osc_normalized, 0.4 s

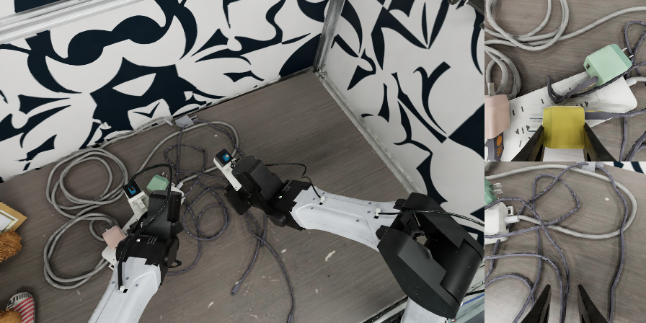R 466 -123 51, 65 20 -74, 31 -95 0, 30. L 467 90 61, 61 12 -78, 15 -99 -3, 42. Camera 164 -9 776, 43 -20 -88, -45 -89 -1

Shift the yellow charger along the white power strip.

[0.025, 0.015, -0.050, 0.000, 0.000, 0.000, 0.37, 0.000, 0.000, 0.000, 0.000, 0.000, 0.000, 1.00]
